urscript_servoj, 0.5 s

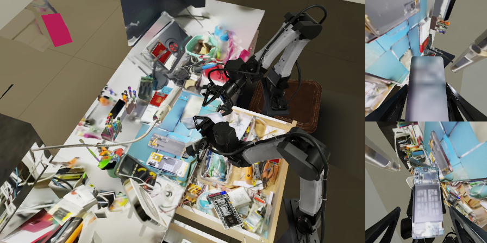R joints 26 77 29 27 -18 104, 327 -92 158, 66 67 -34, -47 2 -88, 90. L joints -38 108 52 37 19 -104, 368 -49 133, 51 -80 -30, 44 -6 90, 70. Camera 428 667 1140, 1 -59 -81, -100 -1 0
servoj([0.4466, 1.3460, 0.5120, 0.4625, -0.3147, 1.8074]) # right
rq_move(4) # right
servoj([-0.6706, 1.8909, 0.9132, 0.6471, 0.3282, -1.8122]) # left
rq_move(62) # left

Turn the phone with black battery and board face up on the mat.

servoj([0.4466, 1.3480, 0.5257, 0.4628, -0.3117, 1.8076]) # right
rq_move(0) # right
servoj([-0.6722, 1.8361, 0.8878, 0.6624, 0.3096, -1.8227]) # left
rq_move(92) # left
